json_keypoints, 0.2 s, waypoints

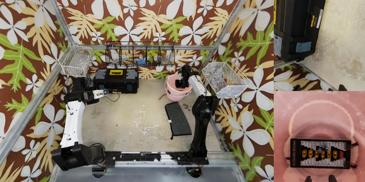R 530 -300 138, 37 1 -93, 1 -100 -1, 17. L 337 334 277, 64 -12 -76, -76 -21 -61, 45. Camera -116 65 882, 63 0 -78, 0 -100 0
{"right": {"points": [486.5, -300.9, 249.2, 530.2, -281.1, 137.7, 530.4, -318.2, 137.4]}, "left": {"points": [259.8, 348.7, 367.8, 311.8, 327.3, 256.9, 361.4, 341.1, 296.5]}}

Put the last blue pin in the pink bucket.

{"right": {"points": [503.9, -299.5, 234.2, 556.4, -289.5, 126.3, 556.4, -309.5, 126.3]}, "left": {"points": [259.8, 348.6, 367.8, 311.9, 327.4, 257.0, 361.2, 341.1, 296.4]}}
